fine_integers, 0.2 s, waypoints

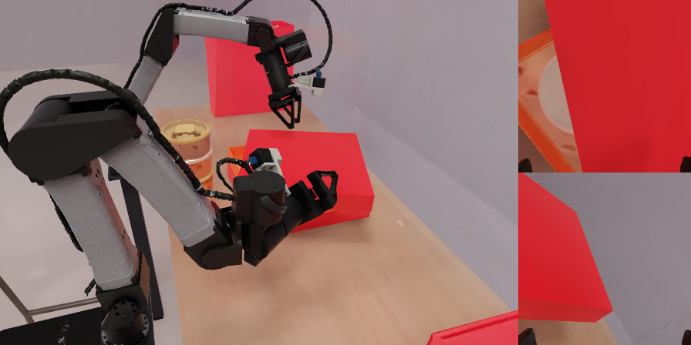R 362 -235 196, 80 60 -3, 43 -54 72, 92. L 461 104 165, 22 -43 -87, -53 -80 26, 92. Camera 92 -737 586, 26 80 -54, 95 -30 1
36168,-23461,19637,16270,14460,20995,9219,46071,10351,16521,26310,-7090,4804,9222

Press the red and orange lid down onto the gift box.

35807,-23899,19486,20339,11412,20381,9284,45790,9726,15940,26145,-7364,4573,9320
